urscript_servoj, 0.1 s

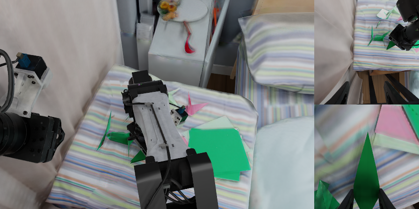R joints 21 127 102 -64 0 65, 397 16 32, 0 1 -100, -69 -72 0, 39. L joints 10 76 93 -80 6 11, 283 173 287, 46 -2 -89, -5 -100 0, 56. Camera 103 -55 701, 55 9 -83, 17 -99 0
servoj([0.3749, 2.2203, 1.7743, -1.1246, -0.0024, 1.1318]) # right
rq_move(149) # right
servoj([0.1761, 1.3303, 1.6270, -1.3966, 0.1018, 0.1995]) # left
rq_move(105) # left

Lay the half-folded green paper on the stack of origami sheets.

servoj([0.2000, 2.1877, 1.7395, -1.1344, 0.0035, 0.7789]) # right
rq_move(157) # right
servoj([0.0519, 1.4267, 1.4859, -1.1224, 0.0696, 0.2263]) # left
rq_move(180) # left
